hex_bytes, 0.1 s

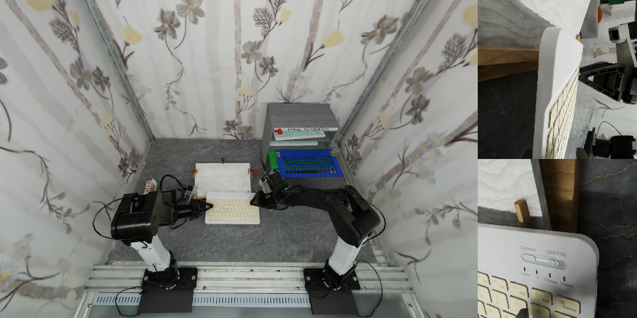R 95 848 411, -55 82 18, 84 54 6, 40. L -118 827 380, 90 30 31, 32 -95 -2, 27. Camera 878, 1 78 63, 100 -2 0

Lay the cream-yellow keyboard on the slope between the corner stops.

7F18188037F07EF81194A7F18388037AA7E2818FFF
